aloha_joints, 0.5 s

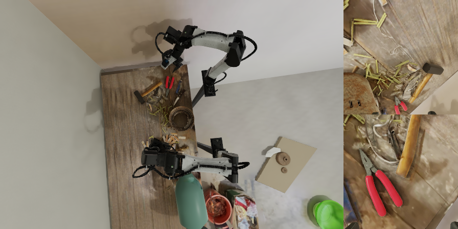R joints -29 80 67 -59 -30 -71, 296 -327 177, 47 31 -83, 70 -71 13, 81. L joints -11 104 104 -67 19 -73, 406 130 229, 32 -38 -87, 77 -43 47, 42. Camera 313 93 960, -1 -14 -99, -100 9 0
[-0.188, 1.808, 1.821, -1.162, 0.323, -1.273, 0.45, -0.502, 1.395, 1.162, -1.031, -0.516, -1.235, 0.86]

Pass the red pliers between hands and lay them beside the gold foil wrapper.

[-0.262, 1.648, 1.787, -1.232, 0.281, -1.100, 0.47, -0.559, 1.572, 1.121, -0.972, -0.670, -1.706, 0.85]
